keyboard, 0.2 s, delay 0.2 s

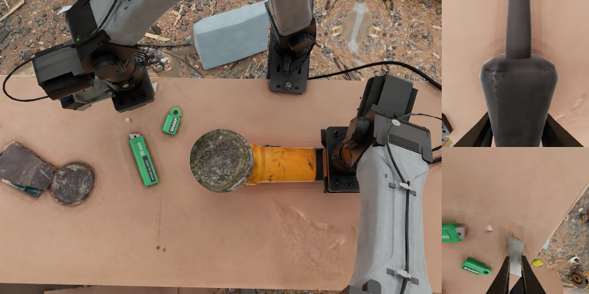R -153 724 215, 1 100 1, -34 0 94, 17. L 200 719 80, -1 100 0, 1 0 -100, 58. Camera 753, 0 99 15, 100 0 0

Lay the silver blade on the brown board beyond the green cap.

R> d2 f9 w1 x5 L> x5
